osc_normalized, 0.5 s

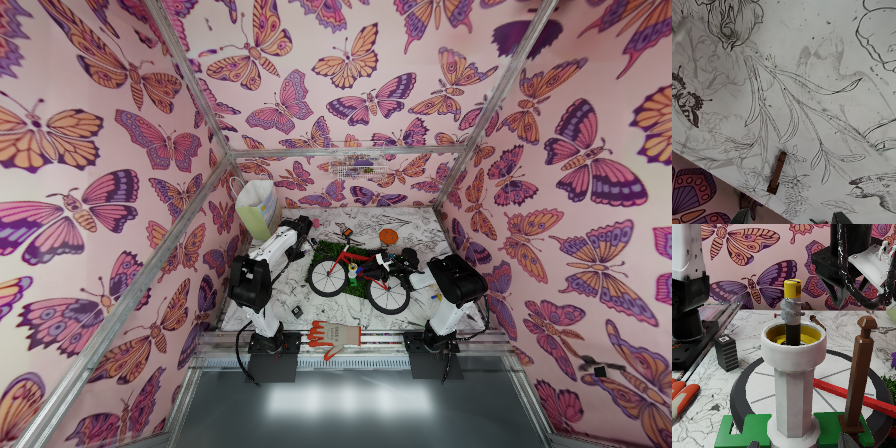R 241 -57 146, -7 100 -1, 100 7 1, 34. L 326 275 124, 12 37 -92, -82 -48 -30, 38. Camera -116 49 883, 64 1 -77, 0 -100 -2

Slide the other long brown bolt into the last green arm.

[0.000, 0.000, 0.000, 0.000, 0.000, 0.000, 0.25, -0.029, 0.380, -0.100, -0.034, 0.166, -0.095, 0.19]
